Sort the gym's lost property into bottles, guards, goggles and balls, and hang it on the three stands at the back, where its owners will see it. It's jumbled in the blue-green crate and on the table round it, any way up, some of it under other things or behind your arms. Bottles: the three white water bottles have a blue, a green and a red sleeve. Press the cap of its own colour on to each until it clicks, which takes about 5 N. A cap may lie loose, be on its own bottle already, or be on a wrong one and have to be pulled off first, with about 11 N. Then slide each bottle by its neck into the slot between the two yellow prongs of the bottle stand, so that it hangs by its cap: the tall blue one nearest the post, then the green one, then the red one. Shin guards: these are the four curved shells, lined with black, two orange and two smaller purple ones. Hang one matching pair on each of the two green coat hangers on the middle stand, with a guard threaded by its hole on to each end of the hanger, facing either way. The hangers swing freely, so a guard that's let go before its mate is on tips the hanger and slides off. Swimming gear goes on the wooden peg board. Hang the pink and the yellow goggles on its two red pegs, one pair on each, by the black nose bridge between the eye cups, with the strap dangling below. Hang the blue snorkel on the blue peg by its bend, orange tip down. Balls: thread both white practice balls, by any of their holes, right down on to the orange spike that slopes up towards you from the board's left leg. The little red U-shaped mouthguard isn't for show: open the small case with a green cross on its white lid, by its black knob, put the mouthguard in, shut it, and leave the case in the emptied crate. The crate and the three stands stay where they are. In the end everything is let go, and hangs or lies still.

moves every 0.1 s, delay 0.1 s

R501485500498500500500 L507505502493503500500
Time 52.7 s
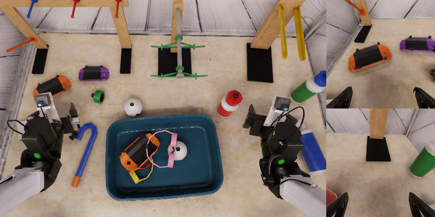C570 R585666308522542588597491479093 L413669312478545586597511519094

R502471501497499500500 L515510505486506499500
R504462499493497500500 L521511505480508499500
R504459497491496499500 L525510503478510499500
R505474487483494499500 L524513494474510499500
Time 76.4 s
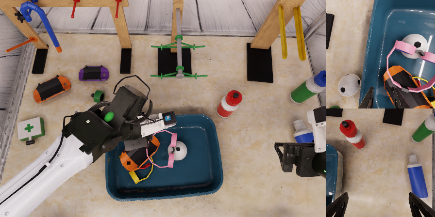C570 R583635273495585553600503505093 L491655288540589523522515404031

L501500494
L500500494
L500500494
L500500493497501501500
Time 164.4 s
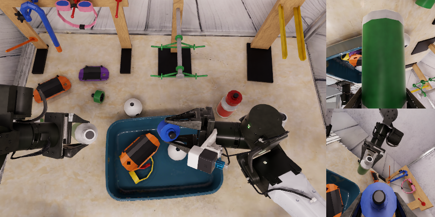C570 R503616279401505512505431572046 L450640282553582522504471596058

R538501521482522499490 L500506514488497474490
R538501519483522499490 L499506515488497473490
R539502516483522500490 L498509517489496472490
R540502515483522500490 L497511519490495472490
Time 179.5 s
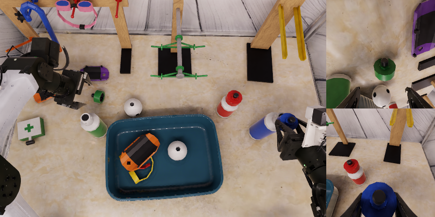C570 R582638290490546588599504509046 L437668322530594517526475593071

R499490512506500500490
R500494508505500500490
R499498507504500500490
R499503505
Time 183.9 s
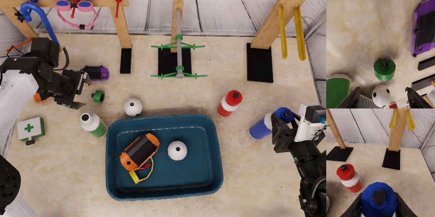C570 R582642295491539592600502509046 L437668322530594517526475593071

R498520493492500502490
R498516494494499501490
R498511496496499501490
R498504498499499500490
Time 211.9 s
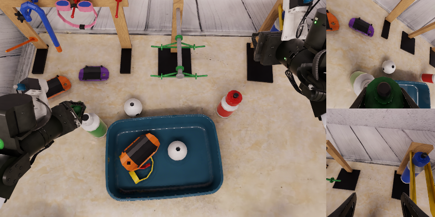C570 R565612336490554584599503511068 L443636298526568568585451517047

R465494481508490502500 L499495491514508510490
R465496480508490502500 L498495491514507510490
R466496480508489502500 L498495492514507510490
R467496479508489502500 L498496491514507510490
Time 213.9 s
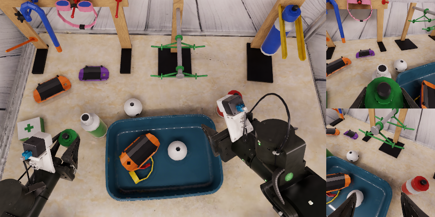C570 R533630287458558570586502550068 L440638280525529592597497475047

R487495501506495505500 L500499500505501502490
R487494502506495505500 L500499501504501502490
R487494501506495505500 L501498500504501501490
R487494501506496504500 L500498501504501501490
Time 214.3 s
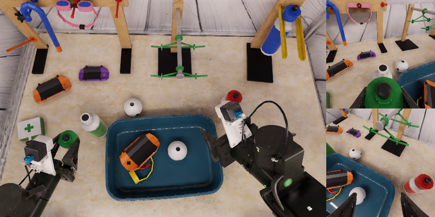C570 R532632285456558569585502552068 L440639279525526593597501474047

R488493503506496504500 L500498501
R489492506506497504500 L500498502
R491492509505498504500 L502497502
R491492509505498504500 L501497502
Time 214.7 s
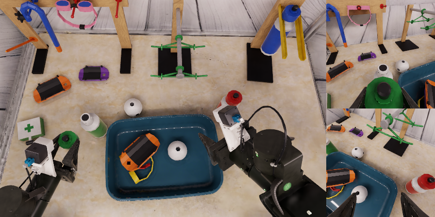C570 R531632283455558568584502554068 L439639279525525594596503473047

R491492509505498504500 L501498502
R491492509505498504500 L501499502
R492492509505499504500
R493494508504499503500
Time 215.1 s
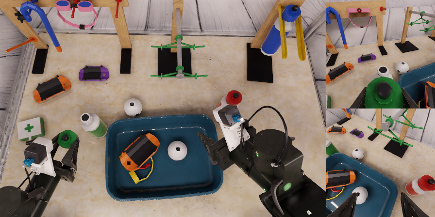C570 R530632284454556568584502555068 L440638279525523594596503473047

R495496506503499503500
R497497504
R498498502
hold
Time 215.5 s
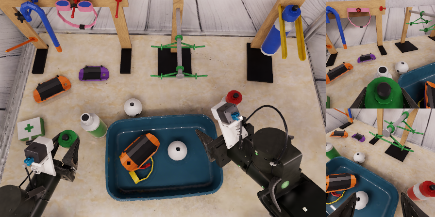C570 R529630285451553569583503556068 L440638279526523594596502473047

hold
R502501500
R502501500
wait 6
L501495504
L503489509
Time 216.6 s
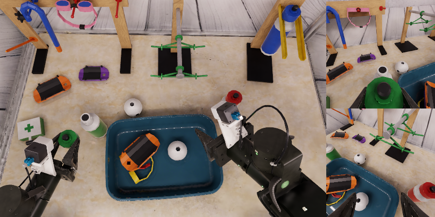C570 R528630286451552570583503556068 L440638279526524594596502473047

L502488509
L502482506
L501477503505499499490
L501478502506499499490
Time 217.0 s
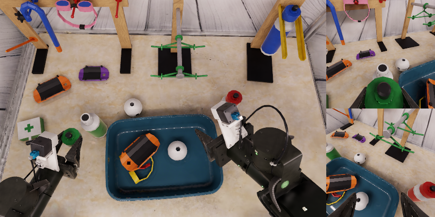C570 R528630285451553569583503556068 L440641281526529592596502473047

L500479502505499499490
L500483501504499499490
L502485511504499498490
L505491520503500498490
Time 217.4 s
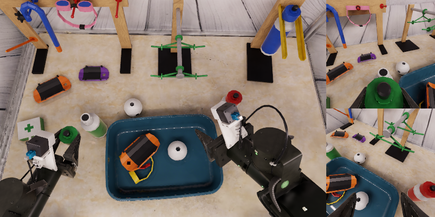C570 R528630285451553569583503556068 L440637282525525593596502473047

L507497528
L508498531502499498490
L508491532505499497490
L507486531507499497490
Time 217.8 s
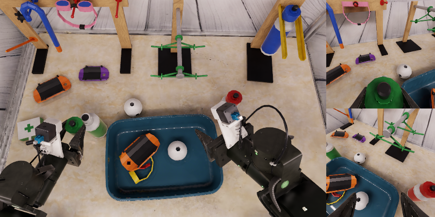C570 R528630285451553569583503556068 L443640290525529592596501474047

L505484523508499497490
L502490513508499498490
L500498506506499498490
L500505503503500499490
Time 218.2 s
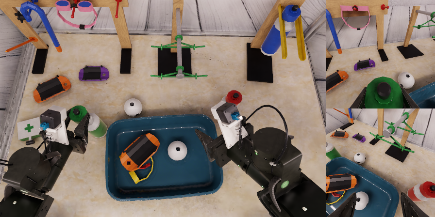C570 R528630285451553569583503556068 L444638297525524594597501475047

L500515500
L499520498
L500521498
L500520498
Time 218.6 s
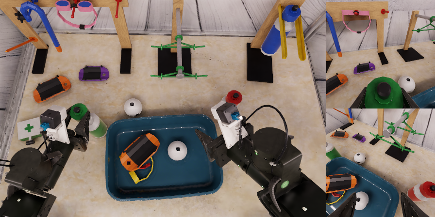C570 R528630285451553569583503556068 L444639298525521595597500475047

L501516498
L500516497
L500517497
L500517497
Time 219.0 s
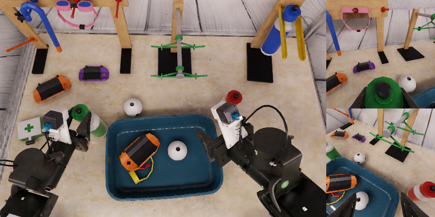C570 R528631285451553569583503556068 L445641298525521595597500475047

L500516497
L500511497
L500511496
L500513496
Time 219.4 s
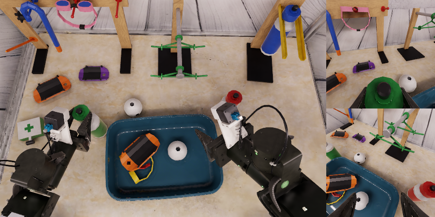C570 R528631285451553569583503556068 L445642298525520595597500475047

L499513496
L499511497
L500507498
L501503499
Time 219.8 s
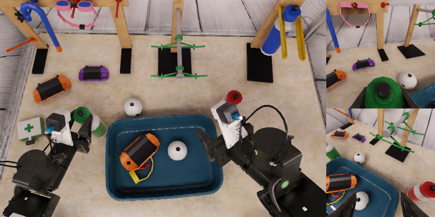C570 R528631285451553569583503556068 L444644297525522594597500475047

L501502499
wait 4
L500502500
L501503500
L501503500
hold
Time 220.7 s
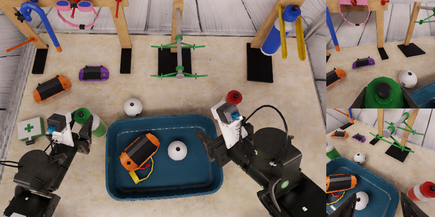C570 R528631285451553569583503556068 L444646297525524594597500475047

L500498501
L500498501
L499499501
L498501501
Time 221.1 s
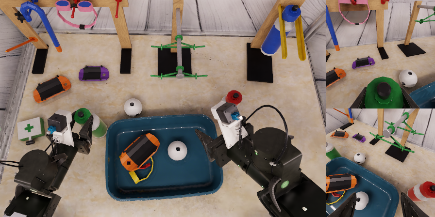C570 R528631285451553569583503556068 L444646297525524594597500475047

L499502501
L500504500
L500504500
L500506500
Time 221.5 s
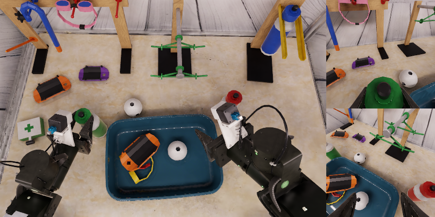C570 R528630285451553569583503556068 L444647297525523594597500475047

L500504500
L500502500
hold
hold
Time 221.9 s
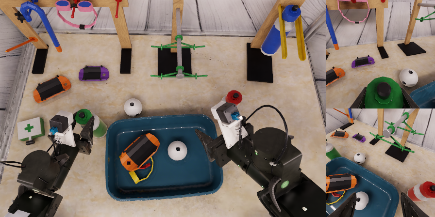C570 R528630285451553569583503556068 L445648297525523594597500474047

L500504499
L500508498499500500490
L500512497497500501490
L500516496495500501490
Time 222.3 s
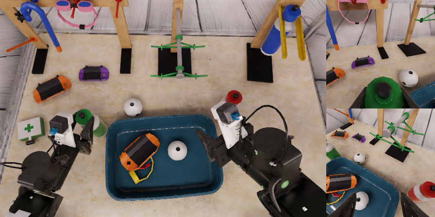C570 R528630285451553569583503556068 L445648297525522594597500474047

L499520495493500502490
L499525494491500502490
L499525494491500502490
L499524495491500502490
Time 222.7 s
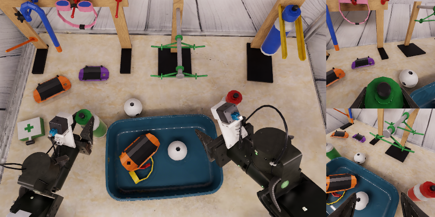C570 R528630285451553569583503556068 L445648297525521595597500475047

L498524495491499502490
L498524495490499502490
L498524494490499503490
L498520496492499502490
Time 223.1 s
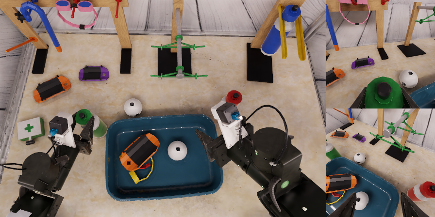C570 R528630285451553569583503556068 L445648297525521595597500475047

L498516498494499502490
L497512499496499501490
L498508501498499501490
L498508500
L499508500
L498508499
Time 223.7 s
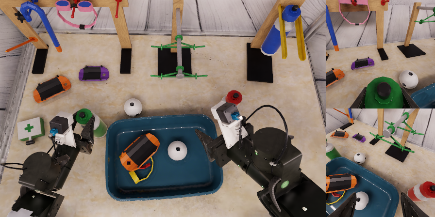C570 R528630285451553569583503556068 L445648297525520595597500475047

L498508499497500501490
L499508499497500501490
L500508499497500501490
L499508499497500501490
L499508498497500501490
L500508498497500501490
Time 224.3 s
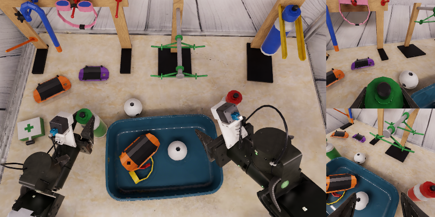C570 R528630285451553569583503556068 L445648298525520595597500475047

L499508498497500501490
L499508498
L500507498
L499506499
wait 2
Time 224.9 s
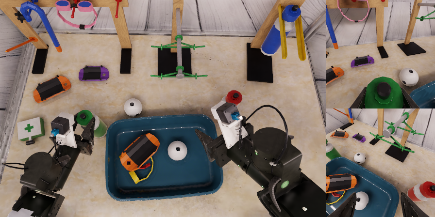C570 R528630285451553569583503556068 L445650297525522594597500475047

hold
L500500501500500500520
L499500501500499500520
L500498501501499500515
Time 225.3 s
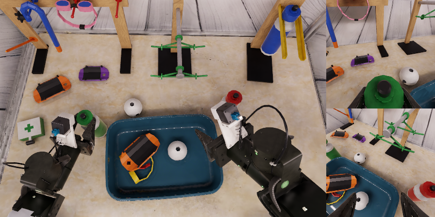C570 R528630285451553569583503556068 L444653296525526593597500475058

L501483504507500499500
L501476505509500498500
L501476505509500498500
L501475497509500498511
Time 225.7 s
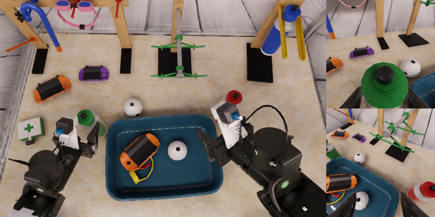C570 R528630285451553569583503556068 L444656296524530592597500475065

L500475489509501498511
L497479481506501499509
L495493474
L495504472496501501500
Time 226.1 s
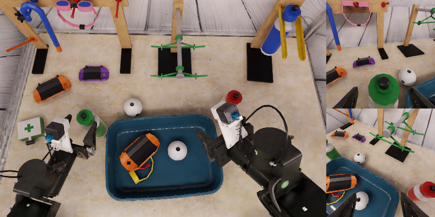C570 R528630285451553569583503556068 L443646293525518595597500475078

L496511471494501502500
L495515472493501502500
L495517473492501502500
R485499503501497500500 L494517475490500503500
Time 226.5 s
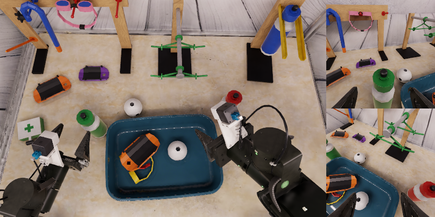C570 R528630285451553569583503556068 L441641285525514596597500475079

R470499505502494501500 L493516476489500503500
R462498508502493501500 L493515479488499504500
R458500509503493501500 L491509483486499505500
R457498509503493502500 L489501485485498506500
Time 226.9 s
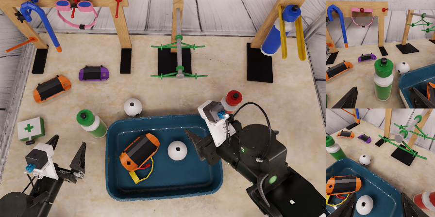C570 R520631286446553566578503562068 L439642278524519595597500476079

R456497508504493503500 L487498487485497506500
R455498506504493503500 L488498489484498506500
R454500505504494503500 L488501493482498506500
R454501504504494503500 L489502496480498506500
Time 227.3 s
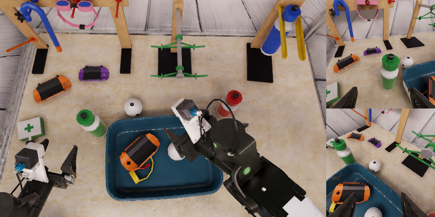C570 R506632288439551561572503570068 L434639275518531593598502481079

R454502502503494503500 L490502498480499506500
R455503500503494504500 L491500498481499505500
R455503498503494504500 L490499498482499504500
R455505496503495504500 L490498498482500503500
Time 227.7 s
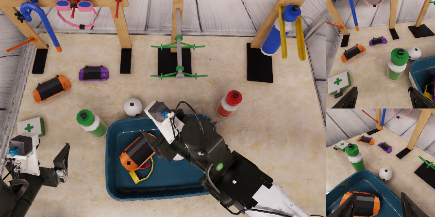C570 R491633287433548556565502576068 L429638275511549587599505485079

R455506495503495503500 L490497498482500502500
R456507494503495503500 L491497498482500502500
R456509495503495503500 L492497498481501501500
R457511496502496503500 L491498497481500500500
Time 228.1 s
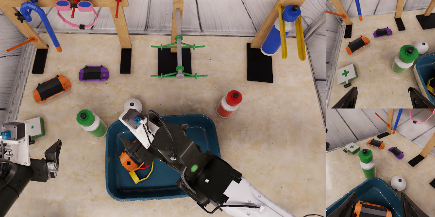C570 R477636284427546551558502582068 L425635277506563578599505487079

R459512497502496503500 L491498496482500499500
R470509499501498503500 L495500494487501499500
R476508504 L497501494488502499500
R480507507 L498500494490502498500
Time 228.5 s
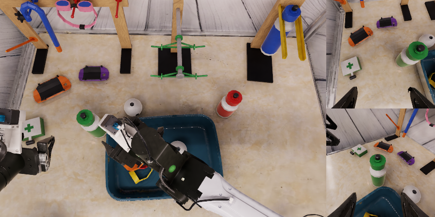C570 R466639283423544547553502585068 L421635278504575566599504489079

R479509509 L498498497491502498500
R482511507 L498498497492501498500
R485512506 L500499496493502498500
R488511505500501500500 L500498497494502498500
